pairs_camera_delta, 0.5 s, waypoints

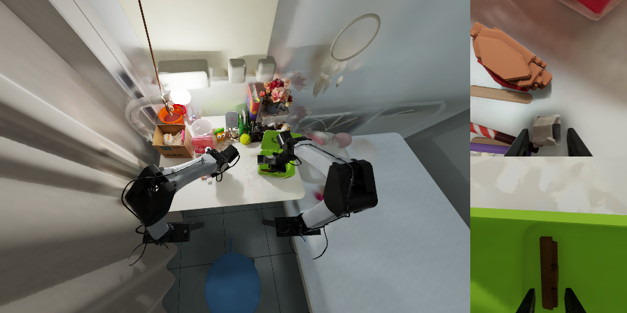R 196 70 739, -29 50 82, 9 -84 54, 28. L -98 69 746, -18 17 97, 85 -47 24, 36. Camera 730, 2 -42 -91

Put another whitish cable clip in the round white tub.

R: position x=+1 y=+5 z=+4 rotation rx=-0.1 ry=+1.5 rz=-0.2 grip=+1 | L: position x=-1 y=-1 z=+1 rotation rx=+0.1 ry=+0.1 rz=-0.1 grip=-36
